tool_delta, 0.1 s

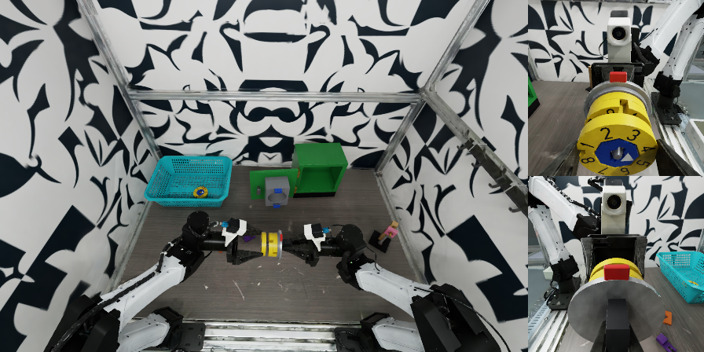R 72 635 270, -100 -1 2, 2 2 100, 14. L -8 623 272, 100 8 -1, -1 -2 -100, 67. Camera 873, 1 76 65, 100 -1 0

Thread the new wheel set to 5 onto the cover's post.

R501500500500500500486 L500501505499501500493
